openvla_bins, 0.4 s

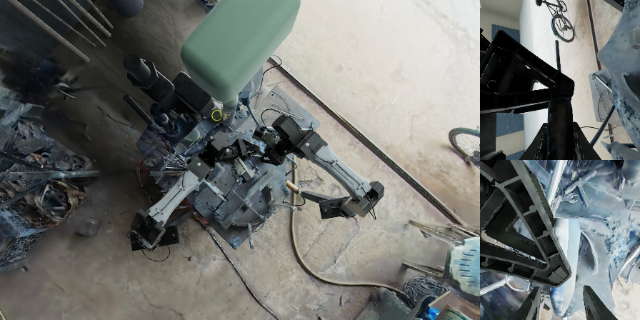R 94 -18 1064, -57 25 78, 41 -73 54, 46. L 58 -37 1053, 88 -12 46, -39 35 85, 25. Camera 2073, -1 -5 -100

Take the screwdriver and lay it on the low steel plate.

128 128 128 129 127 128 2 128 128 128 128 128 128 0
